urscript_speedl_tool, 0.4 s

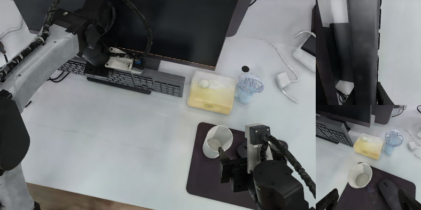R 188 630 162, -12 58 80, 99 -1 15, 92. L -125 690 407, 20 96 18, -23 23 -95, 27. Camera 811, 0 92 39, 100 0 0

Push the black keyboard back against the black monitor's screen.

speedl(in_tool([0.000, 0.000, 0.000, 0.00, 0.00, 0.00]), a=5) # right
rq_move(0) # right
speedl(in_tool([0.003, -0.034, -0.010, 0.16, 0.00, 0.02]), a=5) # left
rq_move(166) # left
